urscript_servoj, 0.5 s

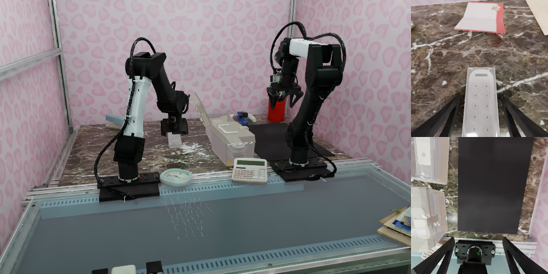R joints -3 61 64 -80 -1 -7, 189 -309 194, 23 2 -97, 7 -100 0, 80. L joints -32 113 59 6 -20 -21, 424 98 26, 70 -5 -72, -8 -100 -1, 71. Camera -1050 275 520, 92 -20 -32, -21 -98 0
servoj([-0.0595, 1.0589, 1.1169, -1.3917, -0.0214, -0.1274]) # right
rq_move(32) # right
servoj([-0.5672, 1.9803, 1.0240, 0.0968, -0.3413, -0.3593]) # left
rq_move(57) # left

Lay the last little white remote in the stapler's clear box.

servoj([-0.5678, 2.0131, 1.0353, 0.1070, -0.3408, -0.3603]) # left
rq_move(54) # left
